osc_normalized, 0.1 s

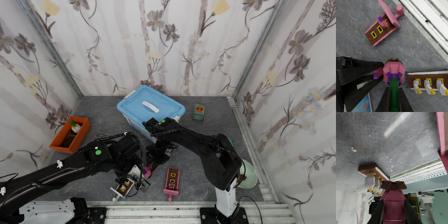R 184 14 110, -45 39 -80, -70 -71 4, 27. L 148 55 160, 8 -37 -93, -68 66 -32, 14. Camera -57 -60 803, 63 -1 -77, 0 -100 1

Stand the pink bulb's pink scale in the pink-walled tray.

[0.007, -0.006, 0.031, 0.000, 0.000, 0.000, 0.49, 0.000, 0.000, 0.000, 0.000, 0.000, 0.000, 1.00]
